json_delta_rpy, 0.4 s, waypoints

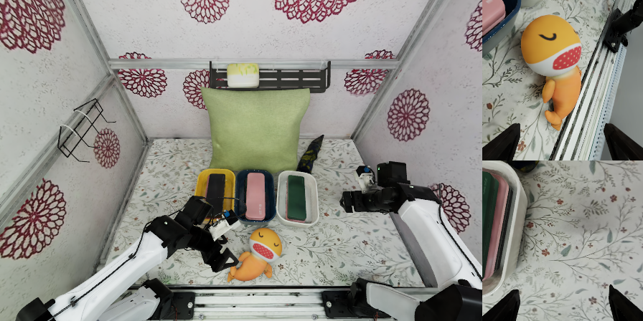R 281 -346 152, 41 1 -91, 1 -100 -1, 86. L 128 95 129, -8 -67 -74, -80 -40 45, 86. Camera -57 58 793, 64 0 -77, -1 -100 0

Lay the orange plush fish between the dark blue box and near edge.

{"right": {"position": {"x": 0.1, "y": 0.2, "z": 0.2}, "rotation": {"roll": 0.0, "pitch": 0.0, "yaw": 0.1}, "grip": 1.00}, "left": {"position": {"x": -5.0, "y": 0.2, "z": -0.7}, "rotation": {"roll": 0.0, "pitch": 2.1, "yaw": -0.5}}}
